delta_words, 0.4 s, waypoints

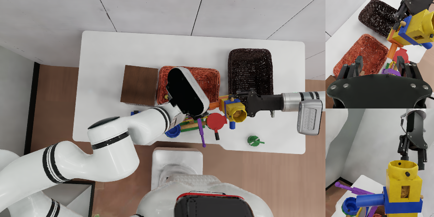R 233 610 64, -92 39 1, -17 -42 89, 44. L 102 534 67, 55 78 30, 53 -5 -85, 58. Camera 955, -1 100 8, 100 1 0

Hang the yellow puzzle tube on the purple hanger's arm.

R right 7 up 6 near 66 tipaway 5 ccw 19 tipright 6 close 44 L right 22 down 2 near 34 tipaway 4 cw 19 tipright 5 open 1
